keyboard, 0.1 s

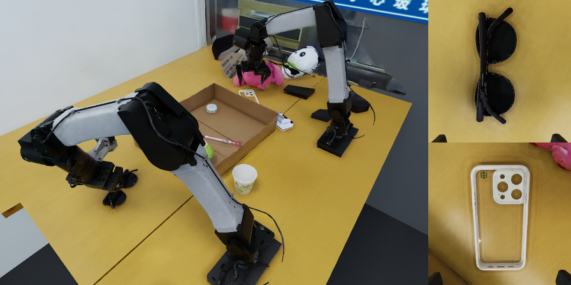R 166 547 1034, -2 98 20, 99 0 11, 94. L -291 551 461, 10 93 36, 97 -1 -22, 81. Camera 651, 0 66 75, 100 -1 0

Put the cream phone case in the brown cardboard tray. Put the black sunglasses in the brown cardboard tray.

R> d1 f10 w2 L> f10 w3
